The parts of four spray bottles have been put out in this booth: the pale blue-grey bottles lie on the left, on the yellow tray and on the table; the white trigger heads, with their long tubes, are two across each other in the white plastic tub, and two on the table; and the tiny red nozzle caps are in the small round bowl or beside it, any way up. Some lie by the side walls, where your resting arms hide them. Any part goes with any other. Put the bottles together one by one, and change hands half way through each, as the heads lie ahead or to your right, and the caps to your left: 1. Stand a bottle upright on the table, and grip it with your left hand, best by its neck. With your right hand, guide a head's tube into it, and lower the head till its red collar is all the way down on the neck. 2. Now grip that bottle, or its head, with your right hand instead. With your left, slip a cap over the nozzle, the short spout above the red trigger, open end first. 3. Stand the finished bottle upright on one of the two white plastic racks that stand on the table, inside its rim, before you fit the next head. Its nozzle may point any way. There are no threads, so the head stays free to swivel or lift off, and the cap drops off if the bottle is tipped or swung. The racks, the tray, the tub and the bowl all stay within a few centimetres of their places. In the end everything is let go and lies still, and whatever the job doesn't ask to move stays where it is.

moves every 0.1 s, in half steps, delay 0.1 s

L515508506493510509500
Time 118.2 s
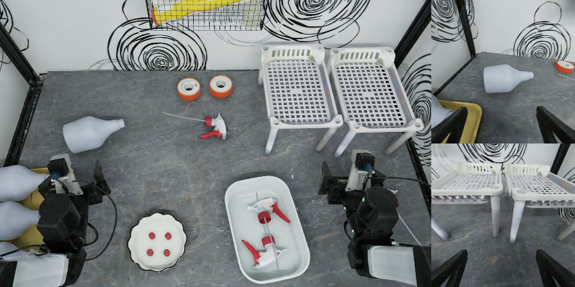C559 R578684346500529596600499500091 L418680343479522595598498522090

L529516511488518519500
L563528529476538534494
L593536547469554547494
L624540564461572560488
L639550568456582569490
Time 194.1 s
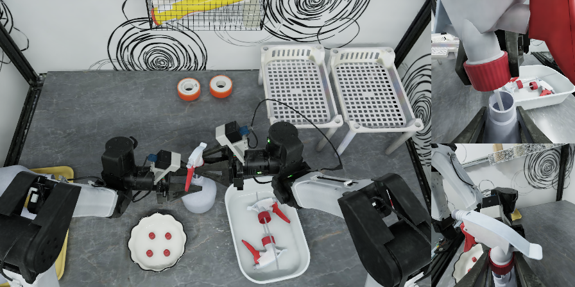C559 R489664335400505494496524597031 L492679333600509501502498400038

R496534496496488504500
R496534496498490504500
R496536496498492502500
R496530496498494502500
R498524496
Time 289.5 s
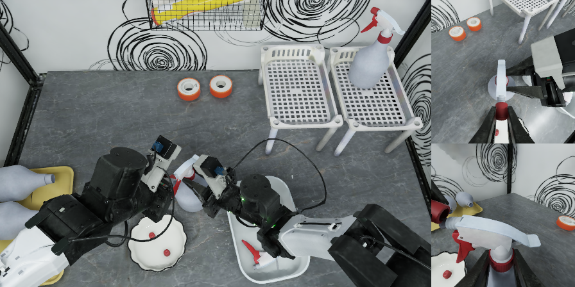C559 R484673334417519552553502584031 L477658324542570558582499443015

L498506498
hold
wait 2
L502510502
L504520504502500498500
L506526505
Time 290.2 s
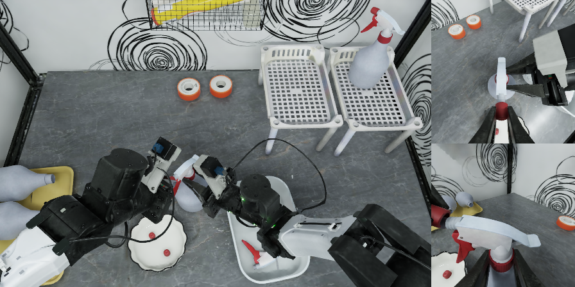C559 R484673334417519552553502584031 L477660324541571558582499443015

L505524507
L504526502500500500500
L502530500
L504526502
R496502496 L506524505496500504500
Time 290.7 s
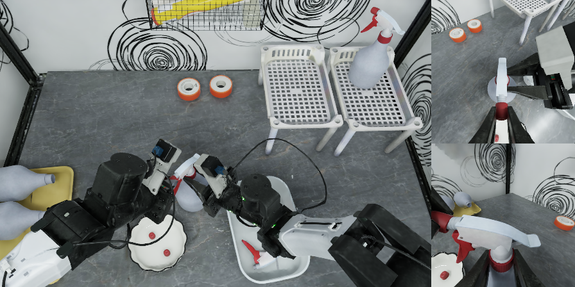C559 R485673335418518554555501584031 L478660325543567561582499443015

R496502496 L507518507500500500500
R497502494 L509514509507500495500
R497502494 L509510509515500490500
R495502491 L509506509520500486500
R493502491 L509504509524500483500
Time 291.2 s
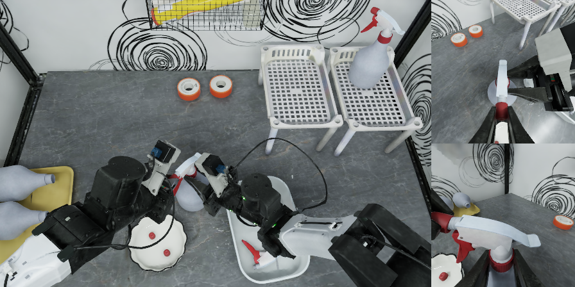C559 R485673335418518554556502583031 L478660326546560566582499443015

R495502491 L509502509526500481500
R495502491 L509498509531500479500
R495502491 L509494507531500479500
R495502493 L507492507530500481500
R495502493 L507492507528500481500
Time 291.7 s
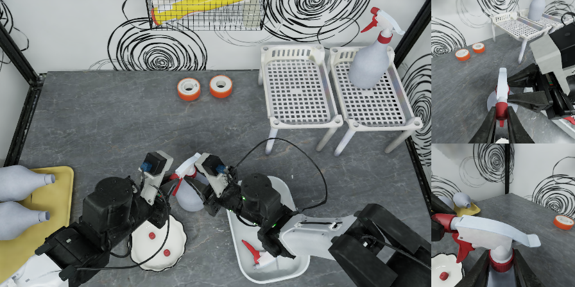C559 R485673335417518553555502584031 L478661326553539576582499443015

R496500496 L506496505524500485500
L504498502519500488500
L504498502513500493500
L506498505508500497500
L506498505
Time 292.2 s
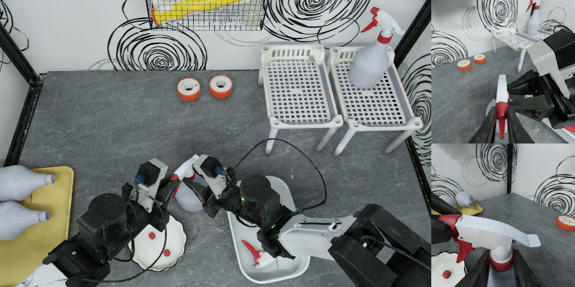C559 R484673334417519552554502584031 L478661326555529579582498443015

L506498505
L504498504
L504498502
L504498502
L504498502
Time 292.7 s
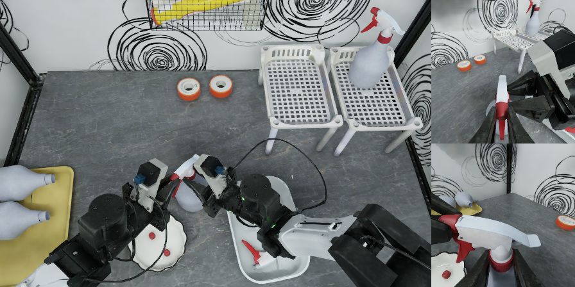C559 R484673334417519553554502584031 L479661327554529579583499444015

L502498502500500500520
L500500500500500500520
L500498498500500500513
R505500507 L500494498
R505500507 L500494498
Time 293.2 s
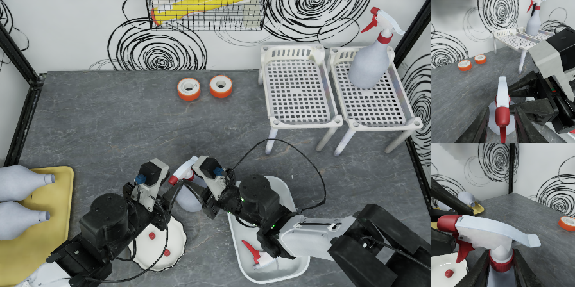C559 R484673333416519551552502585031 L479662327554529579583499444034

R505500507 L500494498
R505500507502504500522 L495500491498502500500
R505500507502504500522 L492506485496502502500
R504492502504498502514 L483498468494504503500
R498470500509490509500 L477492453493506505500
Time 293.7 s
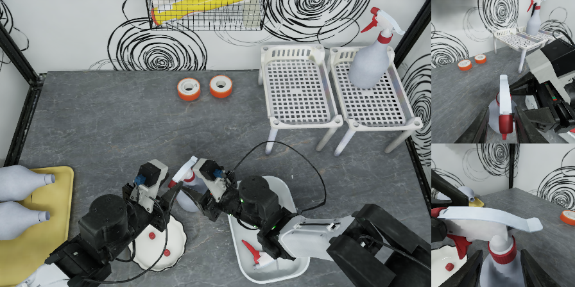C559 R484678332417524550552503585051 L477661325554530579583499444034

R505464493513478513500 L469488440490516513500
R512464485512468515500 L463496433485526522500
R520470486512456517505 L430522444475536539505
R516468486514446520505 L400532459470540551505
R505472493516436522505 L373540466463546560507
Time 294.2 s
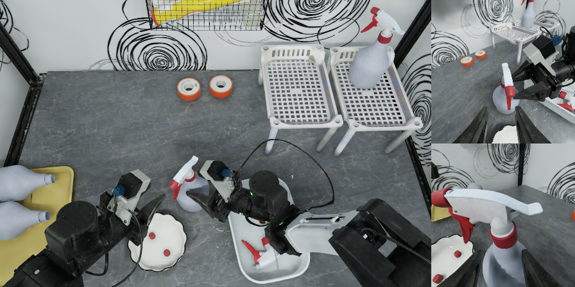C559 R489680331409523535538508592055 L463658320553541574579508439038

R496472498517430524500 L372550455455556563505
R487462509523432527500 L375554450448564565507
R487458511525438525500 L380560444445568562505
R490458503524450521500 L374556439445572562507
R492460499522464519500 L364546440447572562505
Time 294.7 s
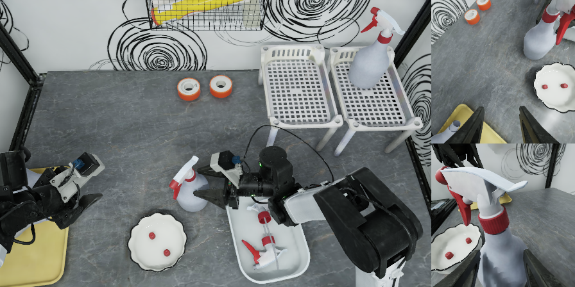C559 R488683334401513500502510599057 L428667322536583542555518418050

R496466496517476514500 L353542447448568565507
R498470500515486510500 L349542451446564566505
R499468506517492510500 L361540452449558561506
R499470510515496508500 L372534457452550555500
R501470512515496508500 L408522459461536540500
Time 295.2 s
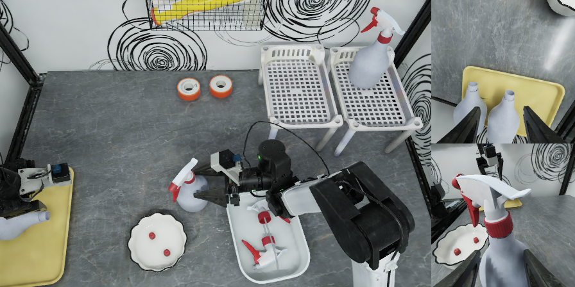C559 R488682332401512493494509599057 L401675321509599513522511403058

R500470514515498508500 L438512465469526527500
R501474512513498508500 L469500468478516514500
R499482508509500505500 L487496472483508504500
R500488504508500503500 L499494476488502499500
R500494504 L503494476489500495500
